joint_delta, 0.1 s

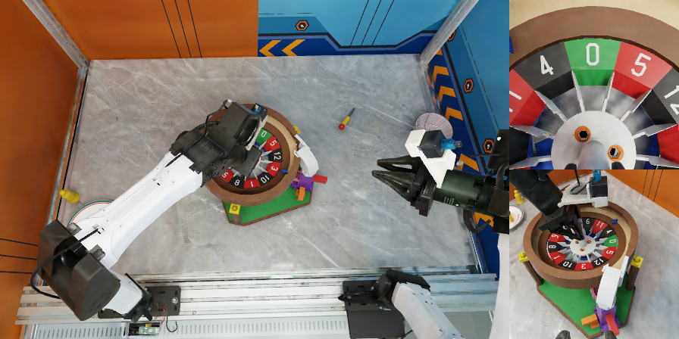R joints -16 61 75 -76 -59 -55, 220 -215 335, 47 76 -45, 84 -54 -3, 19. L joints -41 99 84 -45 -3 -5, 335 29 170, 41 -29 -87, -58 -82 0, 20. Camera 33 21 837, 36 -1 -93, -3 -100 0

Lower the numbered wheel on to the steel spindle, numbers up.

R500500500500500500499 L500502496503502499495
